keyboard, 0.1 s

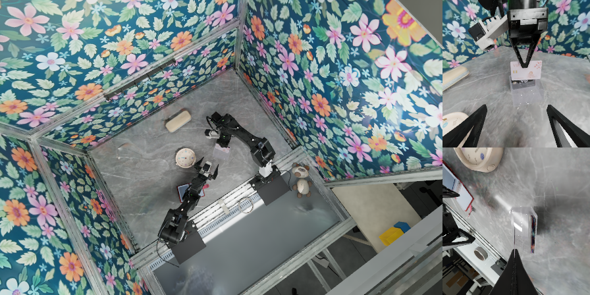R 4 1266 288, -15 92 -37, 32 40 86, 1. L -68 1273 188, 40 26 88, 90 7 -43, 94. Camera 1388, 0 98 21, 100 0 0

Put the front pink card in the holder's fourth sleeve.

R> a5 f1 s8 k1 e1 j1 x1 L> a9 r1 s8 k1 e2 j1
